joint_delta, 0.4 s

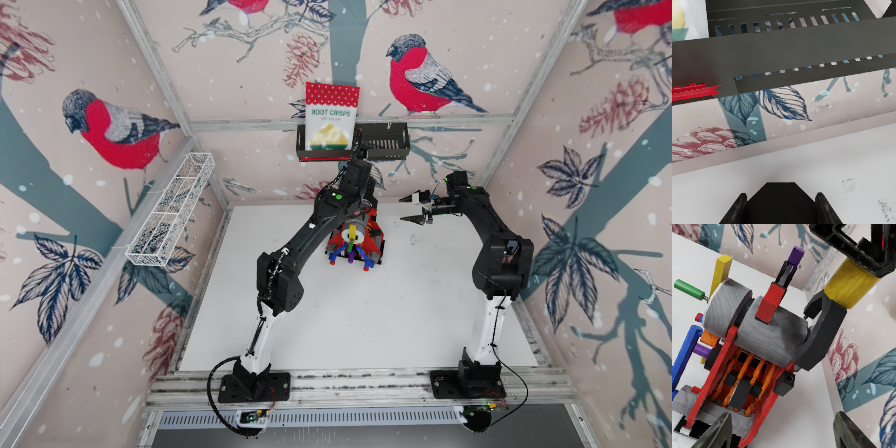R joints -2 123 113 -55 -70 -92, 479 -168 245, 18 94 -30, 90 -3 44, 59. L joints -38 128 135 -31 -20 -9, 546 -25 324, 88 -23 -41, -25 -97 -1, 38. Camera -124 54 897, 64 1 -77, -1 -100 -2

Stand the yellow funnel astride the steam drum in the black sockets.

R500500500500500500501 L500488491521499503487
